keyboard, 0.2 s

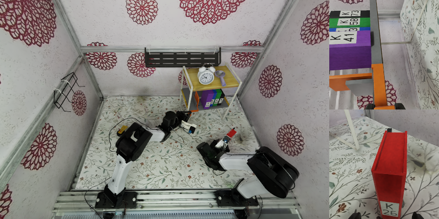R 346 804 401, 61 32 72, 75 6 -66, 54. L 154 725 567, 77 11 62, -9 99 -7, 18. Camera 880, 0 77 64, 100 0 0

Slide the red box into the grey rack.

R> d2 f1 w1 L> x15
